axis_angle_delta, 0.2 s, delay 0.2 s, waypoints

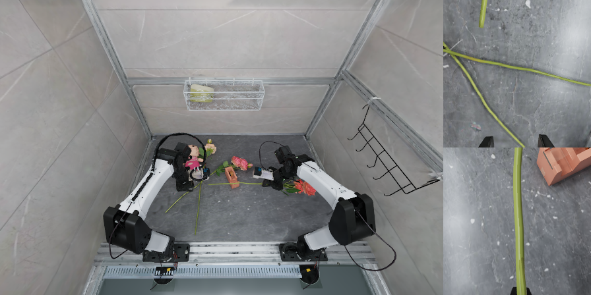R 266 -153 140, 5 47 -88, 99 -12 -1, 3. L 235 206 183, 2 -20 -98, -98 -22 2, 34. Camera -126 62 889, 65 0 -76, 0 -100 0

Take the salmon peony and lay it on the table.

right position: 1.5 -6.9 -5.3; rotation: 0.49 -0.15 0.86 3.1; gripper: 0.0
left position: -2.5 10.2 -4.4; rotation: 0.06 0.00 1.00 28.0; gripper: 2.9
